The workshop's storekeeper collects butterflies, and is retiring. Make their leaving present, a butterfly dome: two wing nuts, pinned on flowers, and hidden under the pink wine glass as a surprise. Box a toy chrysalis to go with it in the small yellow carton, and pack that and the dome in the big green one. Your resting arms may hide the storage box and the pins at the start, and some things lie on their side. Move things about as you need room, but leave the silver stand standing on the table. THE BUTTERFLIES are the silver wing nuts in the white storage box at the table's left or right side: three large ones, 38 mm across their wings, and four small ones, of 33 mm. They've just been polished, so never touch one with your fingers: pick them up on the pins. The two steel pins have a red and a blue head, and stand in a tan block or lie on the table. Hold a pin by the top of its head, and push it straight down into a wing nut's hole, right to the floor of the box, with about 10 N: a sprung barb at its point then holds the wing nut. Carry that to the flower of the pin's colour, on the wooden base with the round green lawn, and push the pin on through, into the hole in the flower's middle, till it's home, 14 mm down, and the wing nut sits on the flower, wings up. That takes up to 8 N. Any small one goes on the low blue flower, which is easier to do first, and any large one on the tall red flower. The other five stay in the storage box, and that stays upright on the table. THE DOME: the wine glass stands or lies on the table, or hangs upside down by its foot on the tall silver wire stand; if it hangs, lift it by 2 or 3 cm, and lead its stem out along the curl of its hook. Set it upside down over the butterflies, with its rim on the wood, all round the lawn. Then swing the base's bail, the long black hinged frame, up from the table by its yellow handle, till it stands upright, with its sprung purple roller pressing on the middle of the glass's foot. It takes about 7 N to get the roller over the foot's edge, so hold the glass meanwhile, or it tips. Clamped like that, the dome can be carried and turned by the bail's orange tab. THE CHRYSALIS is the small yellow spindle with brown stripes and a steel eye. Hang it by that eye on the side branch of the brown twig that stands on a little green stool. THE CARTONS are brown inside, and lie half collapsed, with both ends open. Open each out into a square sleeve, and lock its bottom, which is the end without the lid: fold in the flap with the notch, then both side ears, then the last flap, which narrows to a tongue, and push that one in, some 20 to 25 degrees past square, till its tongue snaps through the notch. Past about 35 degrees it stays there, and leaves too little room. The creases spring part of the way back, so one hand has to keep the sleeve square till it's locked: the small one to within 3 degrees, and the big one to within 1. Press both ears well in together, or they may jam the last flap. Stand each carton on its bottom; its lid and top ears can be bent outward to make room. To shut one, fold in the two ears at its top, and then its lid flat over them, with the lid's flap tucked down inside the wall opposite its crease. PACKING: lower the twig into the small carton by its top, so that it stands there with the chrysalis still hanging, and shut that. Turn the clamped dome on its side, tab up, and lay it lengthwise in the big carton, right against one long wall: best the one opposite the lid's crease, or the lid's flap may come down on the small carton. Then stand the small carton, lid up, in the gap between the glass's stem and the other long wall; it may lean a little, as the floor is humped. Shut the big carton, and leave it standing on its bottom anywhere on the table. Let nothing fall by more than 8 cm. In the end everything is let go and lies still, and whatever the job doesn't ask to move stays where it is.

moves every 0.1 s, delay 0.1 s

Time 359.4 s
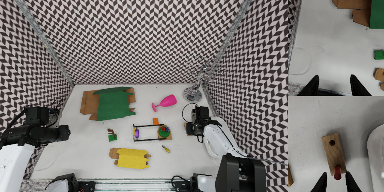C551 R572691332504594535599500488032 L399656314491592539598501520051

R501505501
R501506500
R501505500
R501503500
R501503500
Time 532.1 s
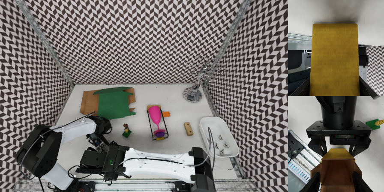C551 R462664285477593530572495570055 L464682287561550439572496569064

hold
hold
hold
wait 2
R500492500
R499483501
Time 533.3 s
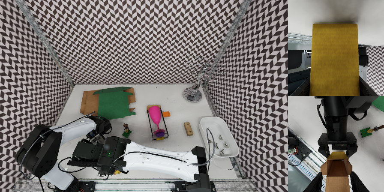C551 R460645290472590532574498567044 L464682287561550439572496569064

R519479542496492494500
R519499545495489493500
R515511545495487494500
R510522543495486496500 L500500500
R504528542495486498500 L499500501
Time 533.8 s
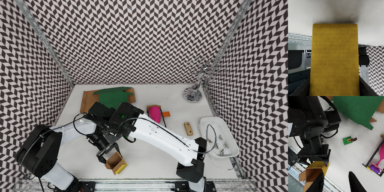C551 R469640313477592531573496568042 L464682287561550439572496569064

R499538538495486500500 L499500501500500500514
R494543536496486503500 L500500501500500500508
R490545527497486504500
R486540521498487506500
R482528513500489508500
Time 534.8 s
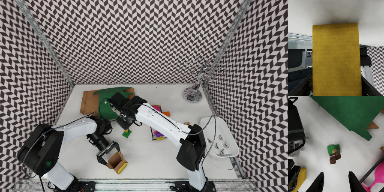C551 R473663332476594525565497576042 L463683286560549437572499569073

R491501496498495504500 L505497503498501498500
R492502495498496504500 L505496503498501498500
R492502495498496503500 L505496502498500498500
R492502495498496503500 L505495502498500497500
R492501495498496503500 L505495501
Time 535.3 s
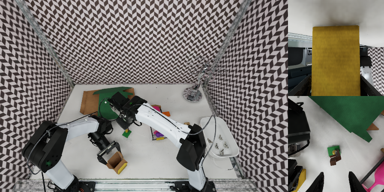C551 R473663332476594525565497576042 L464684286560548436573501568073

R492501495498496503500 L505495502
R492501495498496503500 L505495502
R492501495498496503500 L505496502
R492500495498496503500 L504496502
R493501495498496503500 L504496502
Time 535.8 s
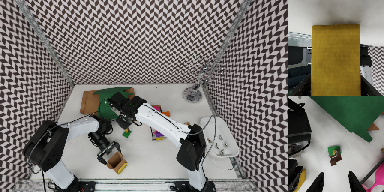C551 R472663332475594524564498577042 L464683286560547435573501568073

R495501496499497502500 L504496502
R496501497499498502500 L504496502
R497501497 L504496502
R497501498 L504497502
R497501497 L502498501
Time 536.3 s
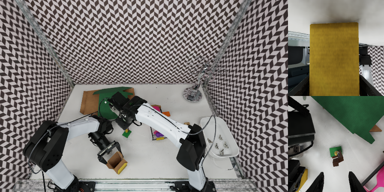C551 R472663332473593523563499577042 L465683287561546435573500568073

R497501497
R497501497
R498501498
R498501498
R498501498
R498501498
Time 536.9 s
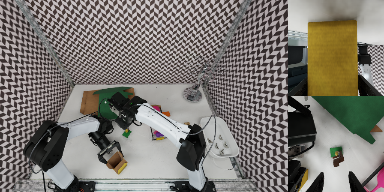C551 R471663332473593523563500578042 L465683287561546435573500568073

R499501498
R499501498
R499501498
R499501498
R499501498
R499501498
R499500498
R499500498
R499499498
hold
R499505501500493500500
R499512503500488500500
R498516503500488500500
R497517504500491500500
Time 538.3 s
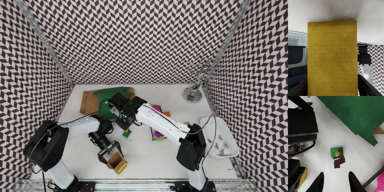C551 R472666332471594520557500582042 L465683287561546435573500568072

R494514503500493501500
R493510502500495501500
R494511501
R495511502
R496513501
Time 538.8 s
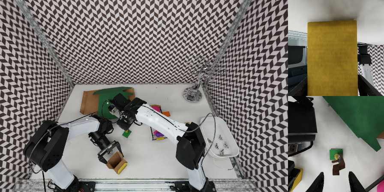C551 R470669333470593520553499585042 L465683287561546435573500568072

R495513501
R496513501
R496509501
R497507500
R498505499
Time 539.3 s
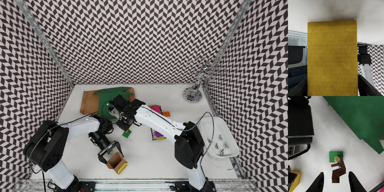C551 R469672333470593520553499585042 L465683287561546435573500568072

R498505499
R499505499
R499505499
R499505498
R499505498
R499505498
R499505498
R499505499
R499504499
R499503499
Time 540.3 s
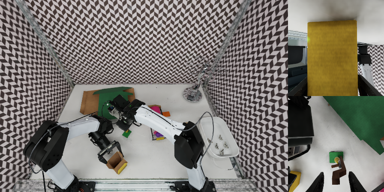C551 R469672333470593519553500585042 L465683287561546435573500568072

R499502499
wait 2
R500501500500500500494
R500501500500500500494
R500501500500500500488
R500501500500500500488
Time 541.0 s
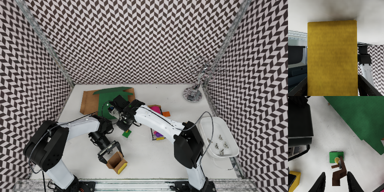C551 R469673333470593519553500585033 L465683287561546435573500568072

R500500500500500500488
R500500500500500500488
R500500500500500500488
R500500500500500500489
R500500500500500500492
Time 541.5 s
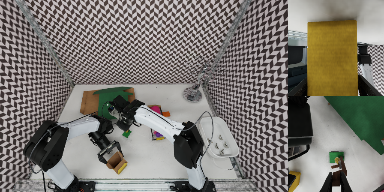C551 R469673333470593519553500585012 L465683287561546435573500568072

R500500500500500500493
R500500500500500500495
R500500500500500500495
R500500500500500500504
hold
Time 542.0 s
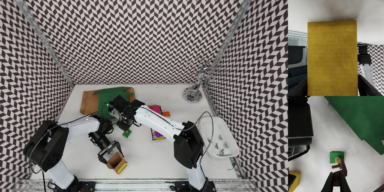C551 R469673333470593519553500585012 L465683287561546435573500568072

hold
hold
R500491500 L500500500500500500495
R501481500 L501500500500500500495
R501463497 L500500500500500501490
R501446495501501501500 L500500500500500500490
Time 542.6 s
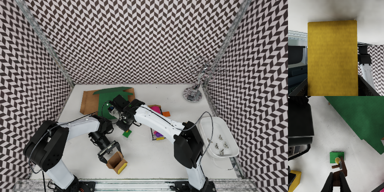C551 R469671333470594519553500585012 L465683287561545435573500568067

R504438489502503502500 L500500500500500500490
R509440483501504501500 L500500501500500500490
R514445474500506500500 L500500500500500500495
R517443469501507501500 L500500500500500500495
R521442465502508502500 L500500500500500500495
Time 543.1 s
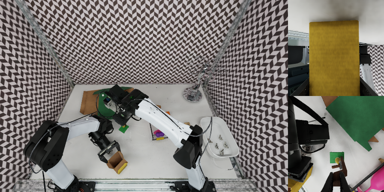C551 R468649329466592521554501584012 L465683287561545435573500568064

R524439461503509504500 L500500500500500500505
R526438458505510506500
R527440455506510507500
R529449452506512507500
R530459451505513506500
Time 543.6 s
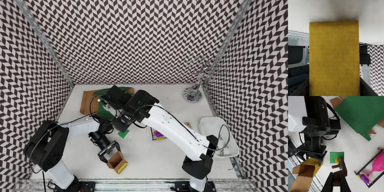C551 R472633315463589526558500581012 L465683287561545435573500568064

R531476451505515506500
R530486452506516508500
R518495460507516508500
R503495471508516511500
R484491480507514511500
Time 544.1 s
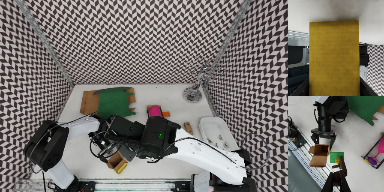C551 R481630291463588532564499577012 L465683287561545435573500568064

R475491483505512509500
R473487485504510508500
R474486487504509507500
R484487492504508505500
R492487495504507504500
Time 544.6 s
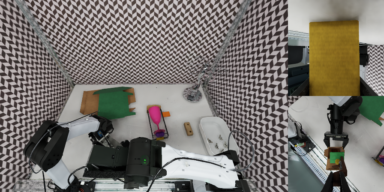C551 R469630280461585536568501573012 L465683287561545435573500568064

R500488501503506503500
R503488504503506503500
R504489506503505503500
R504489505504504503500
R504490505504504502500
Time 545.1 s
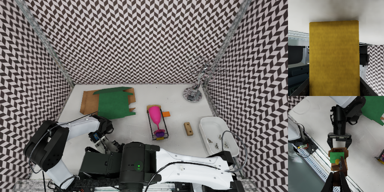C551 R468630279461584537570501571012 L465683287561545435573500568064

R503490505504504502500
R503490505503504502500
R503490505503503503500
R503489504503503503500
R503489504503503503500
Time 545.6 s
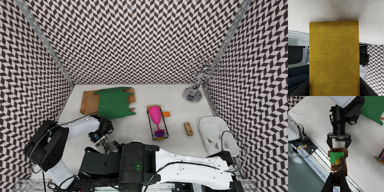C551 R469630279462584537570501571012 L465683287561545435573500568064

R503490504503503503500
R503489504503503503500
R503490504503503503500
R503490504503503503500
R503490504503503503500
R503490504503503503500
R503489504503503503500
R503490504503503503500
R503490503503502503500
R503491503502502502500
R503492502
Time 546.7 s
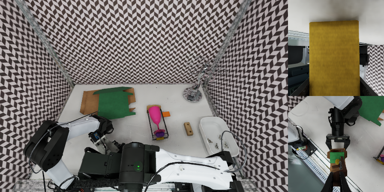C551 R469629280462584539572500570012 L465683287561545435573500568064

R503492502
R503493502
R503493502
R503493502
R502493501
R502494501
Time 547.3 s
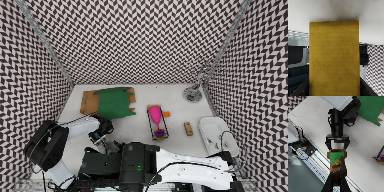C551 R469629280462583540572500569012 L465683287561545435573500568064

R502494501
R502495501
R502495501
R499500505498500499500
R496504509495500497500
R496505508495499496500
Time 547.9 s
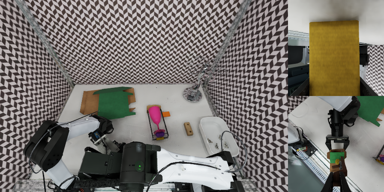C551 R469628281461583540573501569012 L465683287561545435573500568064

R494511508494498494500
R495514504493496493500
R495512503493496493500
R497509502494497495500
R498508501494497495500
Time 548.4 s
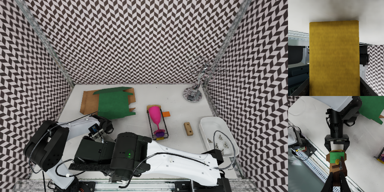C551 R466631284465587535573502568012 L465683287561545435573500568064

R499508501494497495500
R497509502494497495500
R497511503494497494500
R498510502494496495500
R499508500495497496500
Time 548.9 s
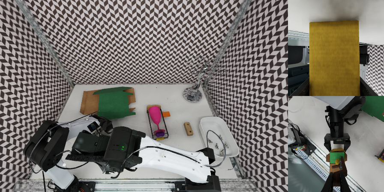C551 R464633286469590530573502569012 L465683287561545435573500568064

R501505498497497497500
R501503497498497498500
R500503498498497498500
R500503499498498498500
R500503499498498498500
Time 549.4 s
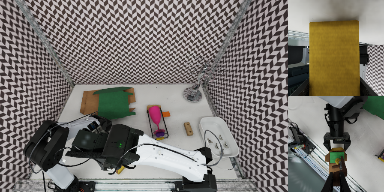C551 R465633286470591529572502569012 L465683287561545435573500568064

R500504498498498498500
R500504498498498498500
R500504498498498498500
R500504499498498498500
R500504499498498499500
R499504499498498499500
R499504498498498499500
R499504498498498499500
R499504499498498499500
R499504499498498499500
R499504499498498499500
R499504499498498499500
R499504499
R499504499
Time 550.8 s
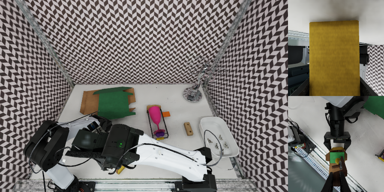C551 R465633286470591527572503570012 L465683287561545435573500568064

R499503499
R499503499
R499503500
R500503500
R500503500
R499504501
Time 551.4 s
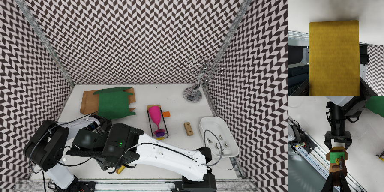C551 R465634286470592526571503570012 L465683287561545435573500568064

R498504502500499499500
R498504503
R498505503500499498500
R497509502
R496512502499499498500
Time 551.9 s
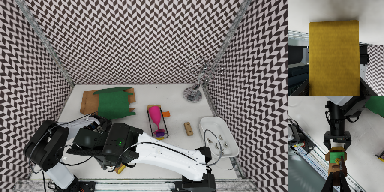C551 R465635287471592526571502571012 L465683287561545435573500568064

R497514501498499498500
R496514502498500498500
R496513501
R496513501498500499500
R496522500
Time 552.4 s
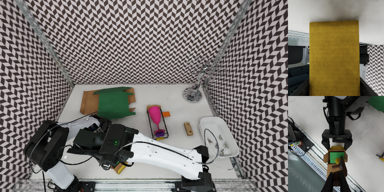C551 R464641287475594524570501571012 L465683287561545435573500568064

R497527501
R498530500
R499524500500500504500
R499518500501500506500
R499518500500500505500
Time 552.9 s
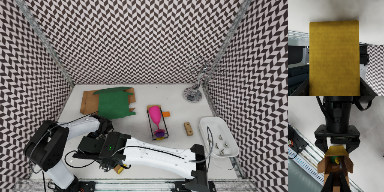C551 R464657287478595522570499571012 L465683287561545435573500569064

R499520500500500504500
R498518500500500504500
R499513500500500504500
R499506500500500504500
R500502500500500504500
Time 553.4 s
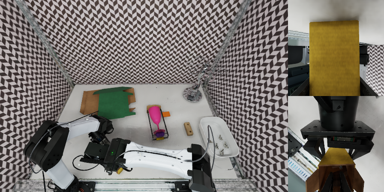C551 R463668287479595521570500571012 L465683287561545435573500569064

R500500500501500504500
R500499500501500504500
R500498499501500504500
R500498499501500504500
R500498499501500504500
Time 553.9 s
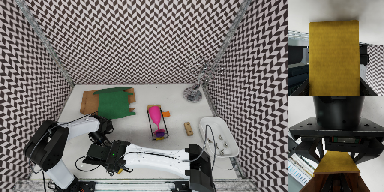C551 R463672287478595522570500571012 L465683287561545435573500568064

R500500500500500503500
hold
hold
hold
hold
